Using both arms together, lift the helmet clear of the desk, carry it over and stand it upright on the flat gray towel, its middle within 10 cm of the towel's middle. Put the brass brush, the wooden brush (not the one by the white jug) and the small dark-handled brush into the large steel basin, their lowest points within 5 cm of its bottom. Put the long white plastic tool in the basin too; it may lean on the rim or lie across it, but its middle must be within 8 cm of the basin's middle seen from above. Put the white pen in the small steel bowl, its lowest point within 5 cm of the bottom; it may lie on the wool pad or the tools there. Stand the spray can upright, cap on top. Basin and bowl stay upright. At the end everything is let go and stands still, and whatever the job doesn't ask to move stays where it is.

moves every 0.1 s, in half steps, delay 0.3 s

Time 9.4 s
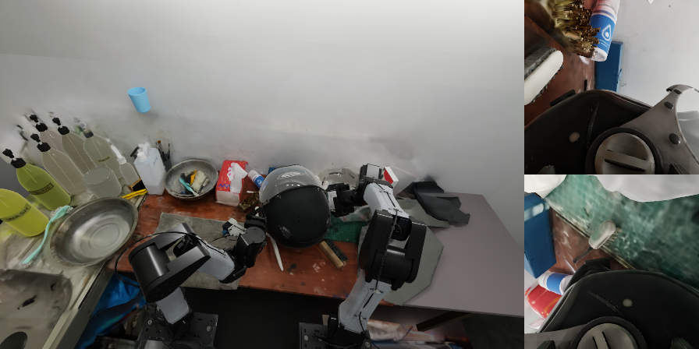C548 R566680382454577544517556419070 L505681366524525594495404527072

R468486496502494502500 L527480511502508496500
R468484496502494502500 L527480511502510496500
R468484496502492502500 L529480512502510496500
R468484496502492502500 L529480512502510496500
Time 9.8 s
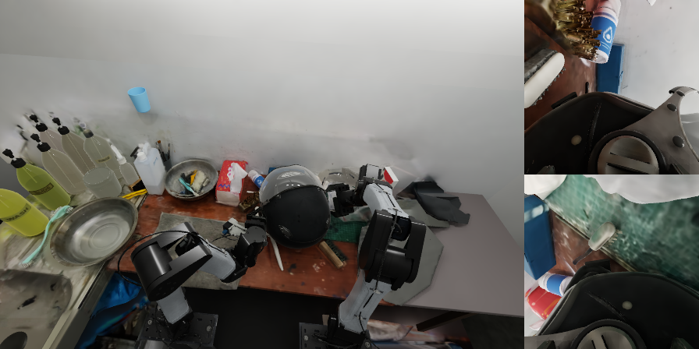C548 R567681382455577544517556419070 L505682367523525594496404527072

R470484496501494504460 L529482510504510497460
R470482496503494506460 L528482503504510497460
R470484494501494506460 L534488500501514492460
R471486492499494508460 L535496496497514490460
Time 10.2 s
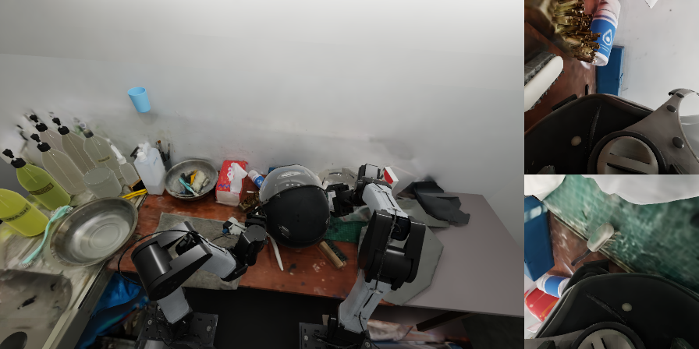C548 R567681383456578545518557420050 L504681368520524595498403525055

R471486492499494508460 L535496496497514490460
R471486492501494508460 L535496496497514490460
R471486492501494508490 L535496496497514490490
R471486492499494508490 L535496496497514490490
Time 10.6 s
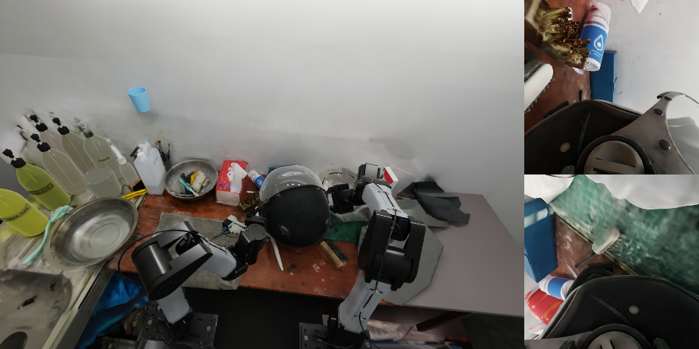C548 R567681383457578545519557420047 L504680369519523595498403524047

R471486492499494508490 L535496496497514490490
R471486492501494508490 L535496496497514490490
R471486492501494508490 L535496496497514490490
R471486492499494508490 L535496496497514490490
R469486492499494508490 L535496496497514490490
R471486492501494508490 L535496496497514490490
R474468497505494509490 L528478502500510486490
R477452503509494509490 L522460505504506484490
R473422503511492509490 L522428505506506483490
R471392504513492510490 L520398504509506479490
R463368507517492510490 L512374500511506477490
R456350515523490509490 L508350501517504476490
R460364515527492511490 L509362505519504476490
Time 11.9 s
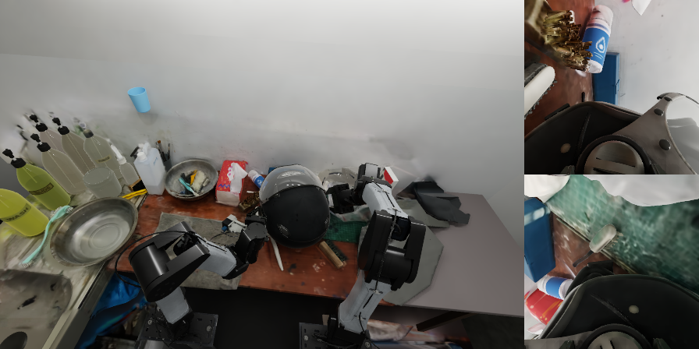C548 R566680382457579543518554418047 L504680369518527595500404527047

R448366510527492511490 L498368502519504476490
R433368502523492511490 L482374496517502478490
R413370499523488511490 L463376489519502478490
R406370496525488511490 L453380486521500476490
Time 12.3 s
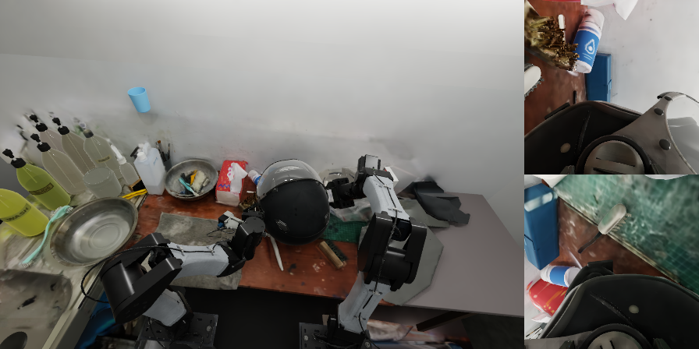C548 R564672381456580541520553418047 L502671367518528594499404529047

R401384490523488511490 L450398480519502478490
R397404485519488510490 L445418473517504478490
R395420485517486510490 L443434473515504478490
R396430481515486512490 L445440475515504480490
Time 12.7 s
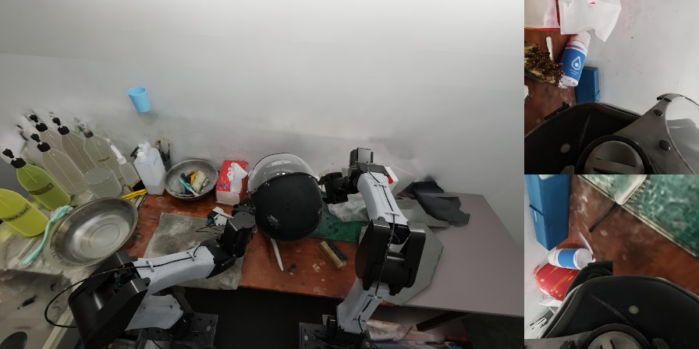C548 R555664381455579542521555419047 L492663366514527595499404527047

R398438481515488512490 L447442475515506480490
R398442479515488512490 L447446475517506480490
R398442479513488512490 L449448475517508480490
R400440479513488512490 L449448475516508482490
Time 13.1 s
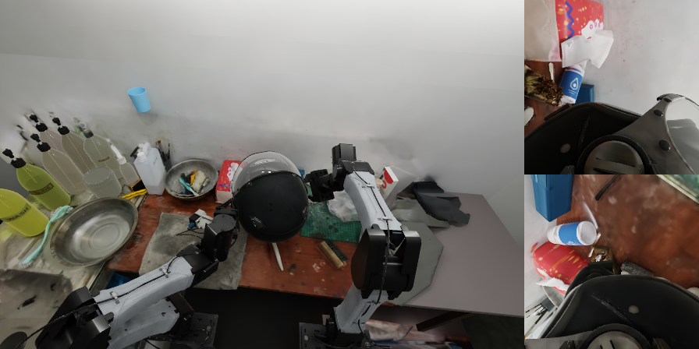C548 R539661379454579540524555420047 L478659361510526596498404527047

R402440482513488512490 L451446476518508482490
R404440482515488512490 L453446476520510484490
R403440484515488512490 L456446478520510484490
R403442484513488512490 L456446478520512486490
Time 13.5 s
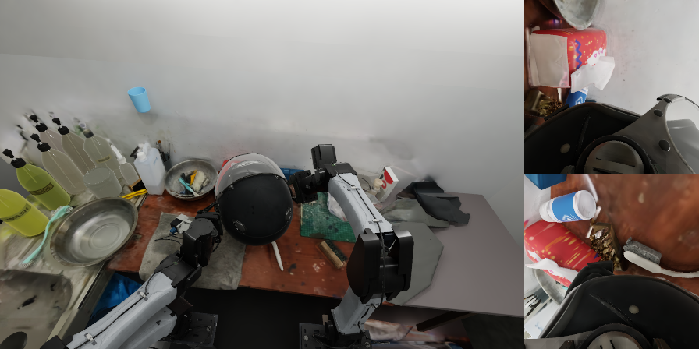C548 R525661377453579538527554421047 L464659357507527596496404527047

R405442486513488512490 L458448481520512488490
R401442490512486514490 L458450481520512488490
R398442495512486514490 L458450481519510490490
R395442499512484514490 L456454482519510490490
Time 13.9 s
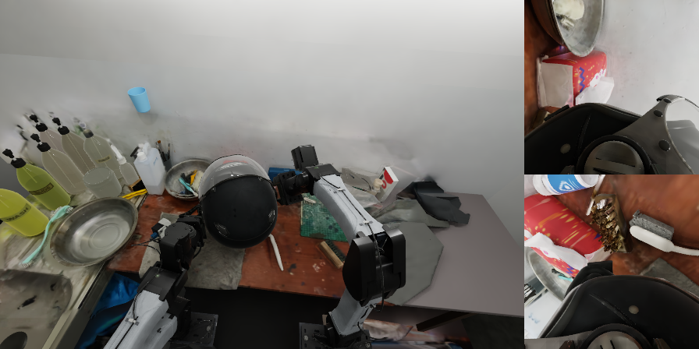C548 R513660374452580537529554421047 L452659354505527596496404527047

R393446501512484514490 L456458482517510492490
R393448501512484514490 L458460485517510494490
R395450501511484511490 L460462485515512494490
R395452501511486511490 L459462487515512494490
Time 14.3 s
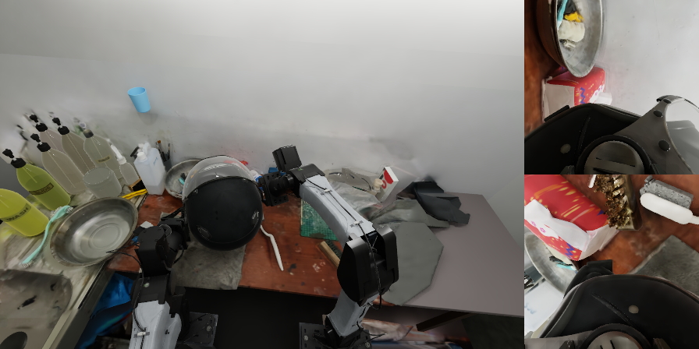C548 R500659373451579537531555423047 L440658352503525597495403525047

R395452501509486511490 L461462489515514496490
R397450499511486511490 L463458491514514498490
R397446501510486513490 L463454491514514498490
R395444501510486513490 L461448493514514500490
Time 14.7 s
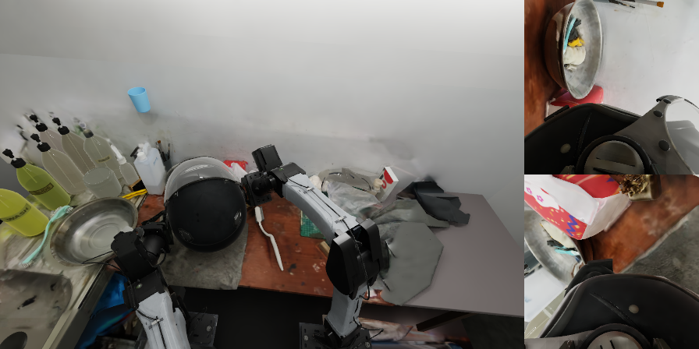C548 R488659373450579535533555424047 L429659349499525597493403525047

R393442503512486516490 L458446497516514500490
R393440503514486516490 L458448497516514500490
R395450501512486516490 L462460497516514500490
R397460503512486516490 L462468499516514500490
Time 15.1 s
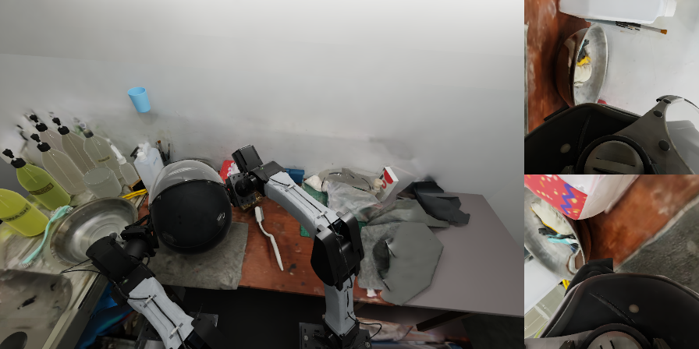C548 R473660372449580532536554424047 L415661347497526597490404526047

R403476502512486516490 L468486500514514500490
R409486503510488515490 L471496502514514500490
R423496502510488515490 L483506504514516500490
R433502504510488513490 L496518503514516498490
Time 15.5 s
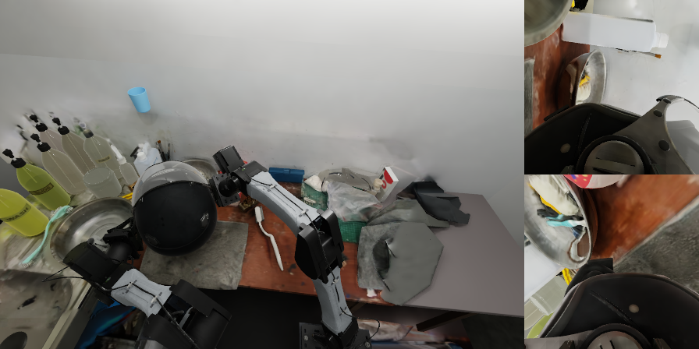C548 R462662373448579532538555426047 L405663346494525597489404524047

R452506500509490511490 L514522502513516496490
R464510498507492511490 L526528501509516491490
R474508497505492509490 L532522502509518491490
R474500497505492511490 L534516502509518493490
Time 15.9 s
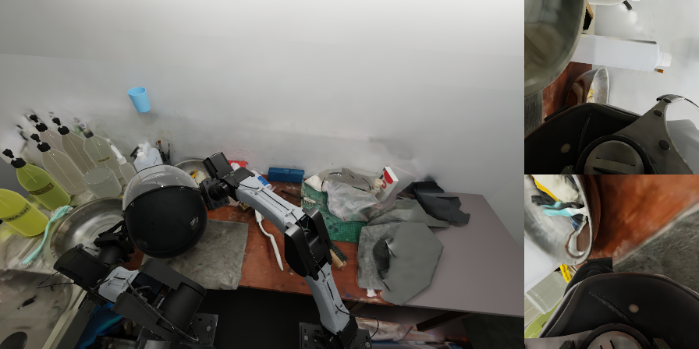C548 R453669374446578532539557428047 L396670346492522597492403522047

R476502495505492509490 L532514500507514491490
R478508495503492506490 L532514500507512491490
R478504495501492504490 L530510500507512491490
R484500500504494502490 L526504499505510491490
